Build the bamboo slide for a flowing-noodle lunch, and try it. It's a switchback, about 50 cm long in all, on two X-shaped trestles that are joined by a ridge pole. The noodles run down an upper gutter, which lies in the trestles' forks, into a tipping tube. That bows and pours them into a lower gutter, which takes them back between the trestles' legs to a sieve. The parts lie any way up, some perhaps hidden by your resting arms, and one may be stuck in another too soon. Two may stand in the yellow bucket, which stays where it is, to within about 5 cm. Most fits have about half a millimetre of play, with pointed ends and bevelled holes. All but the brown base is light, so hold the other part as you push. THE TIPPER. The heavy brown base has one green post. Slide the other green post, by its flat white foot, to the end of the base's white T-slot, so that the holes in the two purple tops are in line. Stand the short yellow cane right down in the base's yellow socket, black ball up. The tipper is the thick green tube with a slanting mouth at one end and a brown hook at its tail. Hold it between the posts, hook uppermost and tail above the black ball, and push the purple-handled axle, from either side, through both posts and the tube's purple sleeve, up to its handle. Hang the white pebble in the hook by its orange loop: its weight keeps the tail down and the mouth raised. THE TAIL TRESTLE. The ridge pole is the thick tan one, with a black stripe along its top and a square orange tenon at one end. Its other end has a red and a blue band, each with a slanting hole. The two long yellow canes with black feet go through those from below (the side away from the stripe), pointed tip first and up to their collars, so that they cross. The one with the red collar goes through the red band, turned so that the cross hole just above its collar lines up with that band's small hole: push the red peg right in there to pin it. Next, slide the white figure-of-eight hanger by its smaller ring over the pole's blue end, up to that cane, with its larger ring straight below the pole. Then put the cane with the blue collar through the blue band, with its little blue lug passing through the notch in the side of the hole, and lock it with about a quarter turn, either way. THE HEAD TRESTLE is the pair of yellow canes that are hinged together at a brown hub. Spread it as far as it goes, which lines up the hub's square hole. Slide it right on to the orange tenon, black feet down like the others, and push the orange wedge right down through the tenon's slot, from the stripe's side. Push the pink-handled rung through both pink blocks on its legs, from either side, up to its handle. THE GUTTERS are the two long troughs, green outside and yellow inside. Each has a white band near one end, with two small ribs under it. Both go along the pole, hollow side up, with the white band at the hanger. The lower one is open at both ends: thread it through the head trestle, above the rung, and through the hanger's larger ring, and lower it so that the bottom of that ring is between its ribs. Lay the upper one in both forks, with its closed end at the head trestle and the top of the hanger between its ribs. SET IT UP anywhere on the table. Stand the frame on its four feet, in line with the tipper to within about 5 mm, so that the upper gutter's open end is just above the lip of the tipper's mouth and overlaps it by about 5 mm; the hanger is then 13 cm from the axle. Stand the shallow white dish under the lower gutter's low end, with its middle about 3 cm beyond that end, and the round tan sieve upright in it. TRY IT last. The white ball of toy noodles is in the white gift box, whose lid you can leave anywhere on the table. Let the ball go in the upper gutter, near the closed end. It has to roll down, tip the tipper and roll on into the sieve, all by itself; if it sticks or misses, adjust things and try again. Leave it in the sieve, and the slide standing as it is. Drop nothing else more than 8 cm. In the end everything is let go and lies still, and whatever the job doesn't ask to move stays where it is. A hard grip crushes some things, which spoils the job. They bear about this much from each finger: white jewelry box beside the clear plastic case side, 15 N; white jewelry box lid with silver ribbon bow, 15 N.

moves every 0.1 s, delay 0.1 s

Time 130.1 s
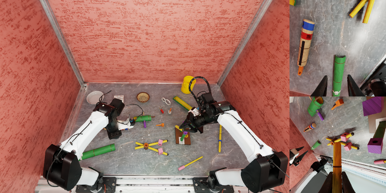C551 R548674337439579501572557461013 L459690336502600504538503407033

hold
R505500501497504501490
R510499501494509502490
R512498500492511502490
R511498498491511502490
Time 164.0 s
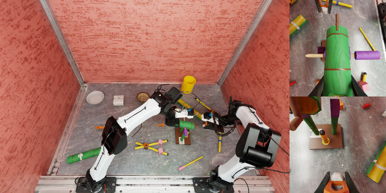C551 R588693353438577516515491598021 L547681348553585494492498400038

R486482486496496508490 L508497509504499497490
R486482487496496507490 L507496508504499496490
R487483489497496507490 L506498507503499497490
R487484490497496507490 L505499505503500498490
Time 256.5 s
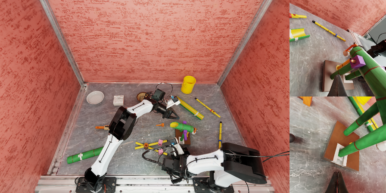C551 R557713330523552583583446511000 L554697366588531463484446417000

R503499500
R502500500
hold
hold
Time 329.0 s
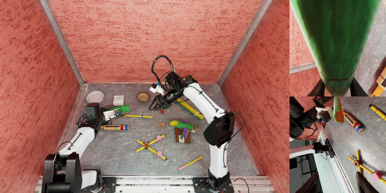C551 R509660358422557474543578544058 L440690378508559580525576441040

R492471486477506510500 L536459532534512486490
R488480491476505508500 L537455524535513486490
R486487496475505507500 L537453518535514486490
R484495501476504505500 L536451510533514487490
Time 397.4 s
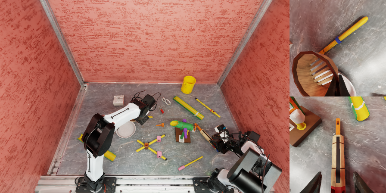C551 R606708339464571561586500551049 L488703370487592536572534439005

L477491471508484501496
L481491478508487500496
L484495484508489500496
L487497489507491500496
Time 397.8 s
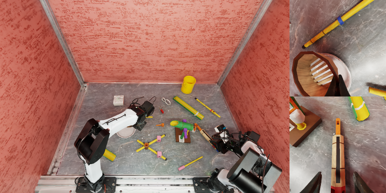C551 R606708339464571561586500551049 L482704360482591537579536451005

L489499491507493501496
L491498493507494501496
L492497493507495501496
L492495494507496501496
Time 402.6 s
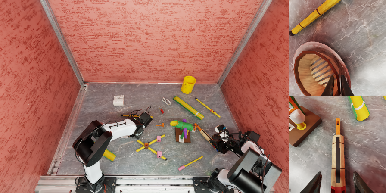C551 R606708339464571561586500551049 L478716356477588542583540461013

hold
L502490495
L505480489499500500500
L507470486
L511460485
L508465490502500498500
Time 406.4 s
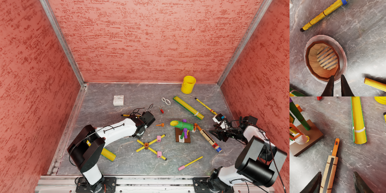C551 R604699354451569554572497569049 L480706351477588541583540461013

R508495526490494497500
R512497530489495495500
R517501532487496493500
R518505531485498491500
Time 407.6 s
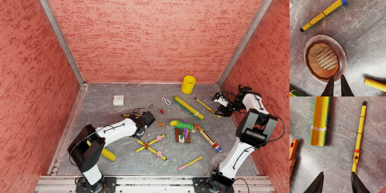C551 R623699383468590529569501572042 L480706351477588541583540461013

R522514498489508493500
R520511501491507494500
R519511500492507495500
R518511497492507495500
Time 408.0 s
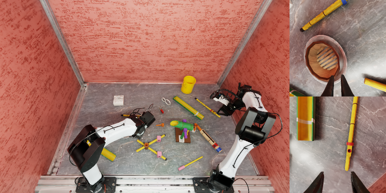C551 R627701384475593525572501569042 L480706351477588541583540461013

R519510497493507495495
R518509498494507496495
R516509498494506496500
R515509499494505497500
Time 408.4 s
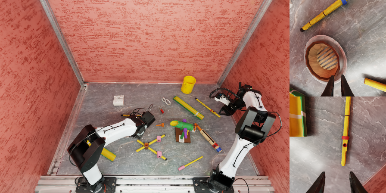C551 R631702384480595522575500566037 L480706351477588541583540461013

R515509499495505497500
R515509498495505497500
R513508497495505497500
R510507498496504498500
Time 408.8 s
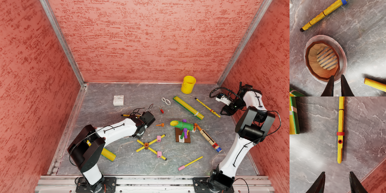C551 R634703384483596521577500563037 L480706351477588541583540461013

R507506498496503499500
R506506498497502499500
R505506499497502500500
R505506499497502500500
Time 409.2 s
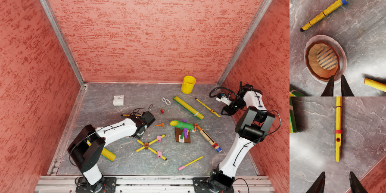C551 R635703384485597520578500562037 L480706351477588541583540461013

R504506499498502500500
R503504498
R501501498
hold
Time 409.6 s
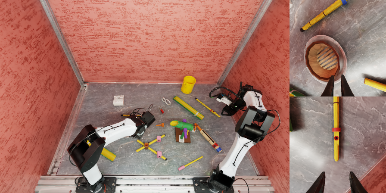C551 R636705384485597518579500561037 L480706351477588541583540461013

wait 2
R497510501
R494519503
R494518503
R496519506
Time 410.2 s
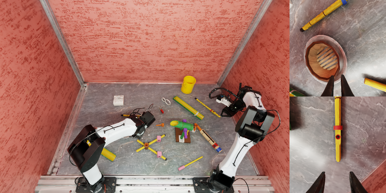C551 R636708382484597517580502560037 L480706351477588541583540461013

R497518509
R495520508
R495517507
R495514507
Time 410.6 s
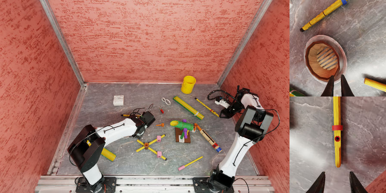C551 R635712383485597517580502560037 L480706351477588541583540461013

R497512507
R496513506
R495514505
R495515505
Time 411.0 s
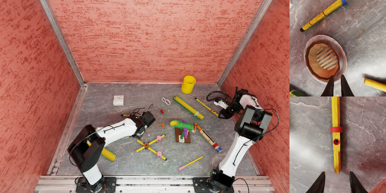C551 R635715383485597518580501559037 L480706351477588541583540461013

R495514506500498499500
R496511505
R496508504
R496506503
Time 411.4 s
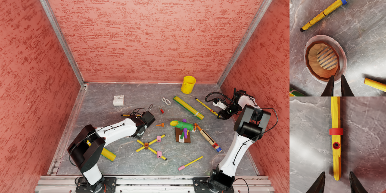C551 R635718384485597517580501560037 L480706351477588541583540461013

R496505503500499500479
R496505503500499500479
R496504502500499500489
R498503501
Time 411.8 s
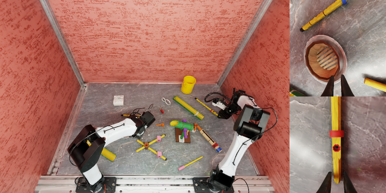C551 R634719385486597517580501561017 L480706351477588541583540461013

hold
hold
R501500500500500500494
R500500500500500500493
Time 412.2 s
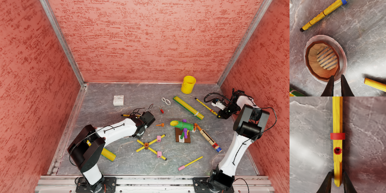C551 R634719385486597517579501561015 L480706351477588541583540461013

hold
hold
hold
hold
R500500500500500500490
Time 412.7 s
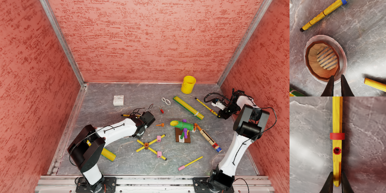C551 R634719385486597517579501561011 L480706351477588541583540461013

R500500500500500500490
R500500500500500500491
R500500500500500500491
R500500500500500500491
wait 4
R500491500 L497502496497502504513
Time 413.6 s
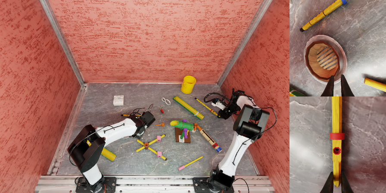C551 R634719385486597517579501561010 L480706351477588541583540461013

R500482500 L493504491494505508513
R497476501500499501491 L491505486491506511514
R495471504 L490503484490507512507
R491471506501498501491 L490501485490508512505
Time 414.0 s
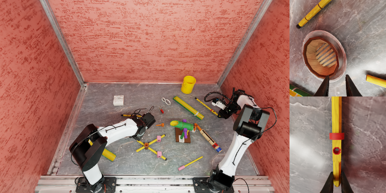C551 R634716385485597517579502561010 L478708347471589536578543454031

R486474506501497502491 L491498487491508511500
R480476508501496502491 L493497486490507510500
R476478510501496503491 L494496485489507509500
R472479511501495504491 L495497480487507507500
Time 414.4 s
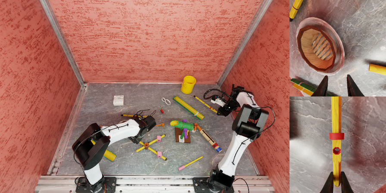C551 R630713387485598516577502563010 L476709343466589531571546446032

R470480512502495505491 L496499476486507506500
R468482511501495506491 L499500470483506503500
R467485510500496506491 L501502465481505501500
R469486510500496506491 L501501465481504499500
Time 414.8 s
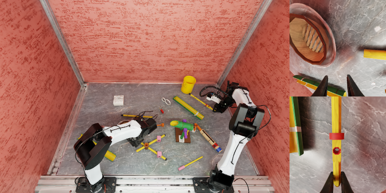C551 R621708391482597515573503568010 L475710336463590521564542436032

R471487508500496506491 L500501465482503499500
R474488506500497506491 L499500466483502499500
R476488505500497506491 L498500465483502499500
R475488505500497506491 L497498464482502499500
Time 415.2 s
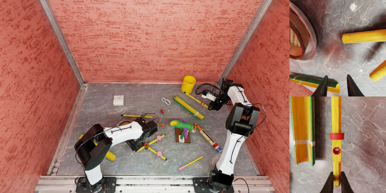C551 R614706393479597514570505571010 L476711329464593511563532430032

R473487506500497506491 L497497463482502499500
R471487505500496506491 L497495462482501499500
R471487505500496506491 L496494461482501499500
R468486504499496506491 L497492462481502497500
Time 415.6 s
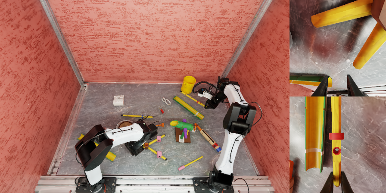C551 R607705395476596512567508574010 L476712321465594498562522425032

R465485504499495507491 L499489464481502495500
R460484503499495507491 L502486470482503492500
R456483502498494508491 L505484475483505489500
R455483500498494508491 L509483483486507485500
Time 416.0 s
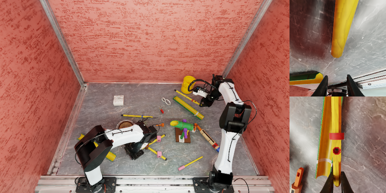C551 R597702397472595510562510578010 L477712313468594485561508421032

R456483499498494508491 L512482490488508483500
R457484495497494507491 L513481499491509481500
R459484494497495507491 L516480505494510480500
R459484492497495507491 L519479510497511478500
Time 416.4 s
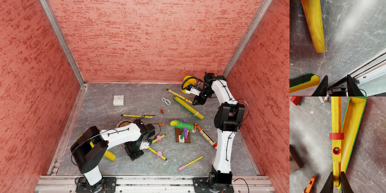C551 R584699398468594506556514582010 L479710311479595478554493416032

R460484490496495507491 L523477513500512476500
R458484487496494508491 L524475516502513474500
R457483485496494508491 L524472519503514473500
R456484480496494508491 L524470521505515473500
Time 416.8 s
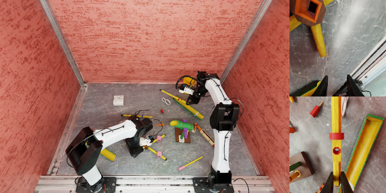C551 R572696396464593501549518585010 L484706316495598479543483411032

R455482478496494508491 L524468522506516473500
R457481474497493508491 L524467521508517473500
R459477470497493508491 L523465521509517473500
R461473467498494508491 L522463522511518473500
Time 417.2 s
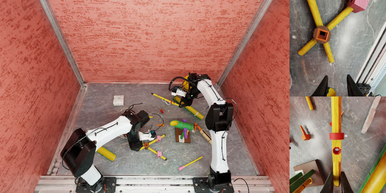C551 R559697390461592492542525587010 L488701323512598484528481406032

R462468467500494508491 L521461523513518473500
R463467466500494508491 L520459524515518474500
R463468467501493508491 L519458523516518475500
R465472466500494509491 L518456523517518476500
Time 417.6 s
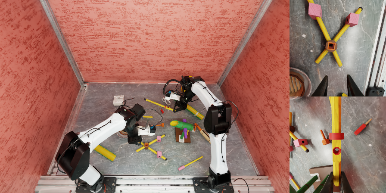C551 R546694378459590483533532589010 L492694331531595492508489401032

R467474465500494509491 L516455522518518476500
R470475465500494508491 L514455520519518478500
R471474468500494508491 L513454519519517479500
R473474467500494508491 L512453518520517480500
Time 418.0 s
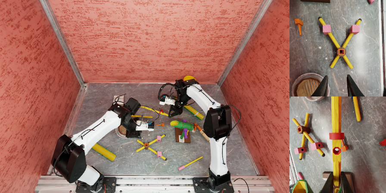C551 R538693368458588477526536590010 L494687337543590499495501400032

R474475464500494509491 L511452518521516480500
R477476463499495508491 L509452516522516481500
R479476466500495508491 L509453514521515483500
R481477472500496508491 L509456512519514484500
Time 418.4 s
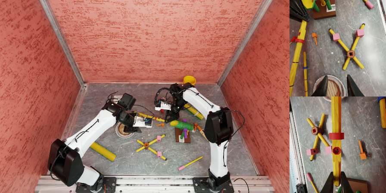C551 R532691357458586471518540590010 L495680342553584507484518403032

R487480482501498507491 L509463508514511487500
R489481484500499507491 L506473508510507491500
R491481485501499507491 L504480509507505493500
R491481484501498507491 L503484510506503494500
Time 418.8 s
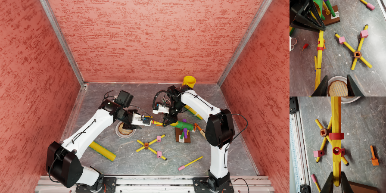C551 R528691352457584468515542590010 L495675345558581510478528406032

R491480485501498507491 L502486511505502495500
R491480487501498507491 L503488510504502496500
R492481487501499506491 L503490511503502497500
R492481486501499506491 L502490511503502497500
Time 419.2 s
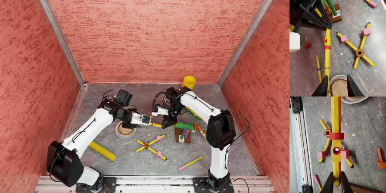C551 R527690348457583466512543589010 L495675347558581511477529407032

R492481486501499506491 L501491511503501497500
R493480489501499506491 L501490509503501497500
R494481493502499506491 L502489507503501497500
R496482495502500506491 L503488506503501497500
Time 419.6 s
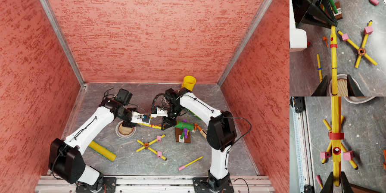C551 R526690346457583465511544589010 L494677349557581511477529407032

R496482495502500506491 L503487505503501496500
R496482495502500506491 L503487505503501496500
R496482495501500506491 L503487504503501496500
R497484496501500505491 L503488503503501496500
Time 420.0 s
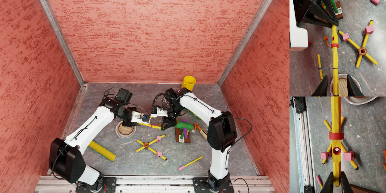C551 R525689345456583465511543589010 L494676350557581512477530407032

R498490497 L503492501502501497500
R499496498 L503495500501501497500
L502495500
L502496500
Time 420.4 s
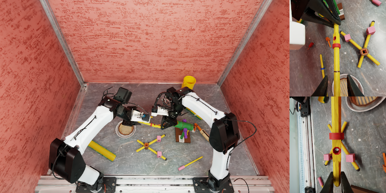C551 R524685345452581466509543590010 L495674350559580513477532408032

L501496500
L501497499
L500498499
L500498499
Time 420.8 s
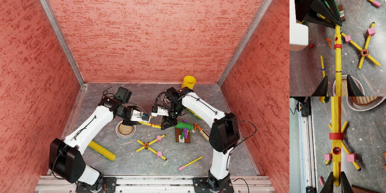C551 R525685344453581465509544589010 L495674350560579513477532408032

L500498499
hold
hold
hold
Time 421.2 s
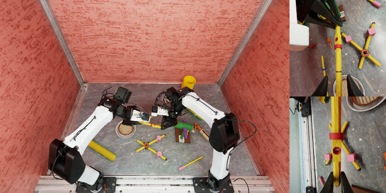C551 R524685344452581466509543590010 L495673350560579513477533408032

R500502500
R500502500
R500502500
R500502500
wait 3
L505507500
L509511500
L511515500
L508517499
L505519501497499502500
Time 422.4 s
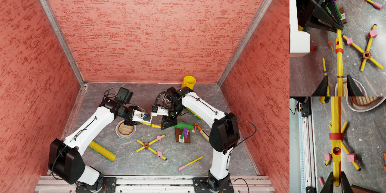C551 R524685344452581466509543590010 L498674350562578514477535409032

L504518502497498502500
L505520502497498503500
L505523501497498503500
L505525502496498503500
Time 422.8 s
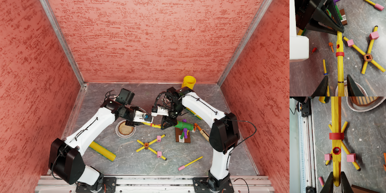C551 R524685344452581466509543590010 L500674350563577514477536409032

L504526502496498504500
L503523503496498504500
L501520502497498504500
L499518501497498503500
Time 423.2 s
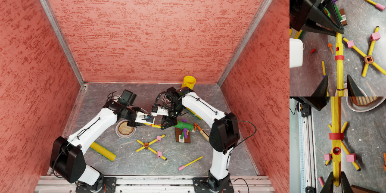C551 R524685344452581466509543590010 L501676351562577514477535409032

L499518501497498503484
L498517500497498504484
L498516500497498504491
L499514501497499503500
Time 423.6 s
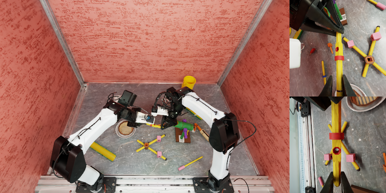C551 R524685345453581466509543590010 L501678351562577514478535409017

L498512501498499503500
L499507500
L499501500500500500493
L501498500500500499493
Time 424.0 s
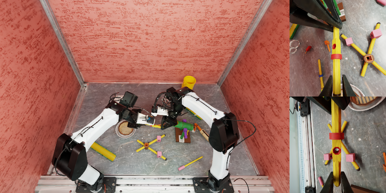C551 R525685345453581466509543590010 L501682351559579513478532408015

L501497499
L500498499
L501498499
L501498499
L501498499500500499489
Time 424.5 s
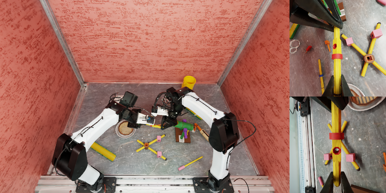C551 R525686345453581466509543590010 L501682351559579513478532408011

L500498499500500499489
L500498499500500499490
L501498499500500499491
L500498499500500499491
L500498499
L500498499
L501498499
L500498499
L500498500
L500498500
L501498500
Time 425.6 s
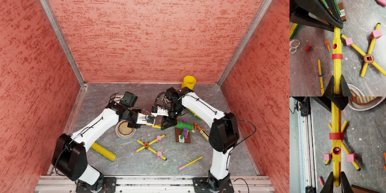C551 R525686344453581465509544590010 L501682351559579513478532408010

L501498500
L501498500
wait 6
R500499501501500500522
R500499501501500500522
R508487507501500500517
R516476513
R514477511 L498501502
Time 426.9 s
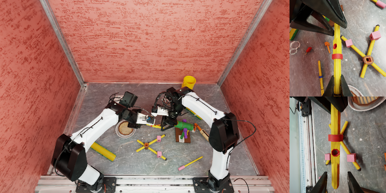C551 R525683345452581466508543590031 L501681350561578512478532408010

R512490506 L498501502
R508505497495500496500 L498501502
R505508497495500496500
R504508499496500497500
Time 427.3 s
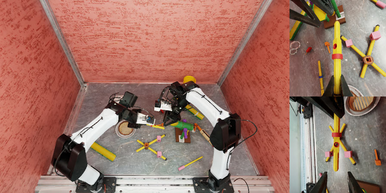C551 R527677348451581468508541591031 L501681350561578512478532408010

R503508500497500497500
R502507501498500498500
R502504501
R502502501
